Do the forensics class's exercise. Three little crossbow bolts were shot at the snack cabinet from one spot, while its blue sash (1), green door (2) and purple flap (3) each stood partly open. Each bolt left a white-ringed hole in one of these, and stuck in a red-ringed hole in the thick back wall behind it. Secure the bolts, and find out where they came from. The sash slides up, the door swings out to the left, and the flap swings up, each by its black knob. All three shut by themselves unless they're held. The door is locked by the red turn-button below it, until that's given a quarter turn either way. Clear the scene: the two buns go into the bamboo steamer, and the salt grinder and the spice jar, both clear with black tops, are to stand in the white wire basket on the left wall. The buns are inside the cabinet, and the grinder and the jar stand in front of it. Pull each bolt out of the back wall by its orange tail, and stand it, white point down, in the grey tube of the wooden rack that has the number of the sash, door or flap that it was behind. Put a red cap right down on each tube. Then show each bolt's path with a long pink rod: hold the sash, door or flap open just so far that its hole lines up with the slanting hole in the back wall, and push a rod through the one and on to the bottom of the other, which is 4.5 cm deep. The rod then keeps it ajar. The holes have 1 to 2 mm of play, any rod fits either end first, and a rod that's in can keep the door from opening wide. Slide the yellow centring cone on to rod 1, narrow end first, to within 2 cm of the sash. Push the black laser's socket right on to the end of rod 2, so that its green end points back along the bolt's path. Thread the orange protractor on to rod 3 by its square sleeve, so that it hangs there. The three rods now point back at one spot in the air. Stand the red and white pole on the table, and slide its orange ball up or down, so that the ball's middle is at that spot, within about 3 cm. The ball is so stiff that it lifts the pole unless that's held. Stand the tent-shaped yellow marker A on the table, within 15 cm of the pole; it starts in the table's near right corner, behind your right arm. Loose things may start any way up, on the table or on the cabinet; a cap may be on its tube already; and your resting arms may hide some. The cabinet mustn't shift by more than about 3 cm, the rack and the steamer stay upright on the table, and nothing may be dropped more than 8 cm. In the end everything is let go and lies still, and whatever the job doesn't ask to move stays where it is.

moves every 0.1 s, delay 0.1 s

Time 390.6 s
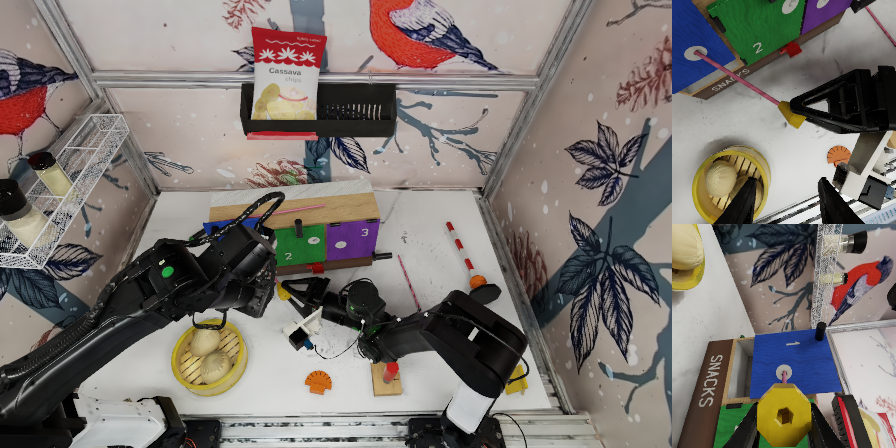C551 R474671346408501539504401511030 L466652333519587545592500461041

R486502519
R485501521502500501490
R483501524
R480501528
R479502530
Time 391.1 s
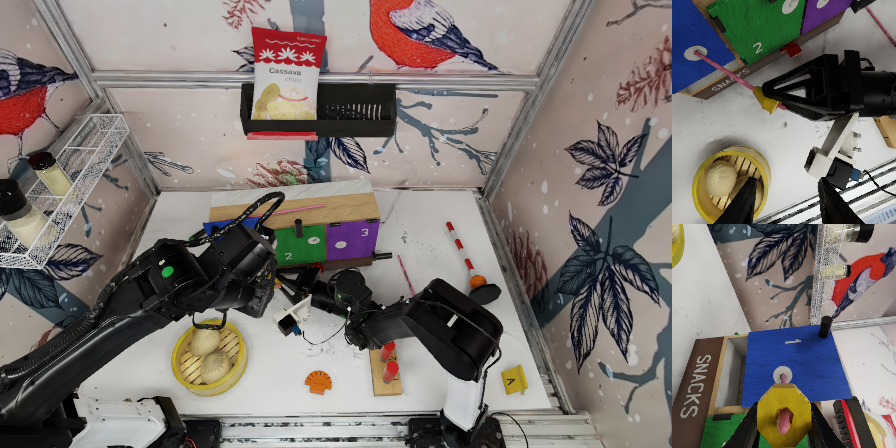C551 R467672355409499541505401509030 L466652333519587545592500461041

R480502528
R485502521
R488502516
R490501513
R491501512
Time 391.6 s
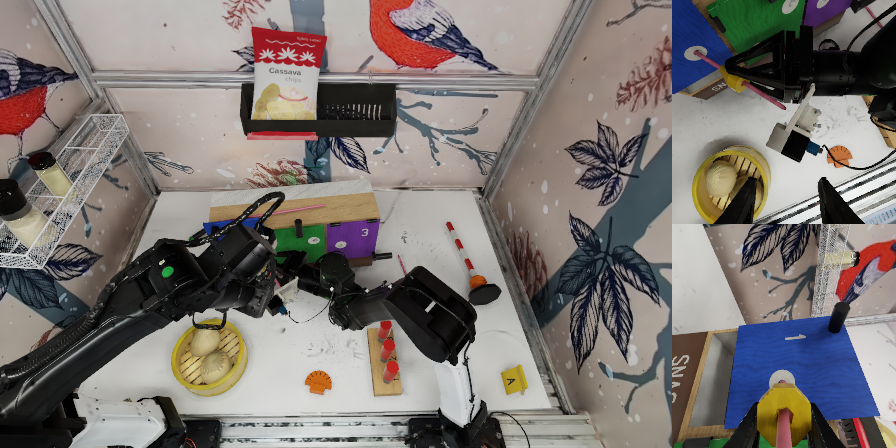C551 R460672366409499542506401509030 L466652333519587545592500461041

R492501510
R495501507
R494501509
R493501511
R491501513
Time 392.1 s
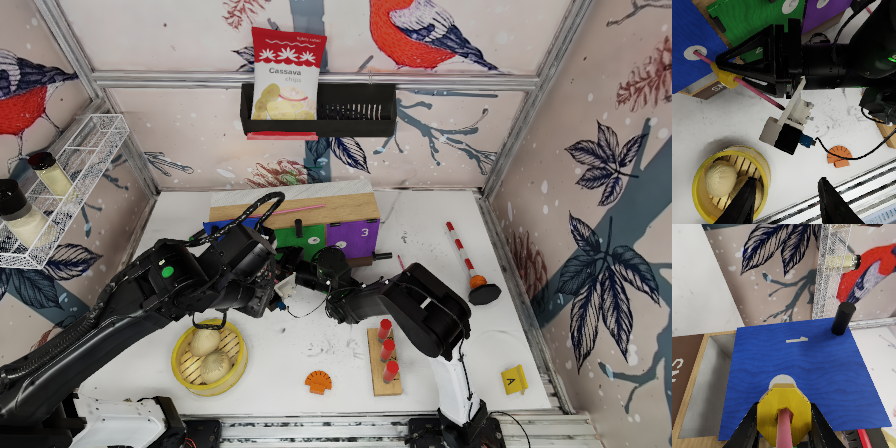C551 R458672367408498538505401509030 L466652333519587545592500461041

R491501516
R491501515
R493502513
R495501511
R497501510
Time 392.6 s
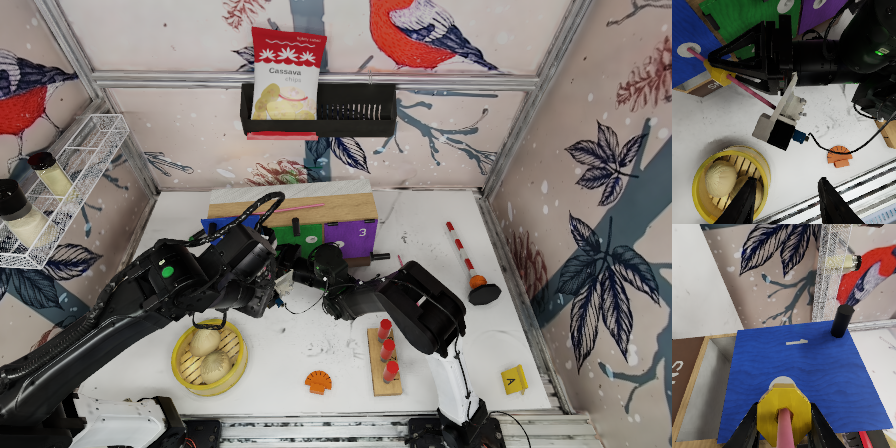C551 R456672369407498537506401509030 L466652333519587545592500461041

R497502509
R497502509
R497502510
R497502510
R497502510
R497502509
R497502509
R497502510
R497501510
R497502510
R498502507
R499502504
R500502502
R502502500
R503502501499503499522
R503502501499503499522
R503502502499503499519
R503502502499503499500
R503502502499503499500
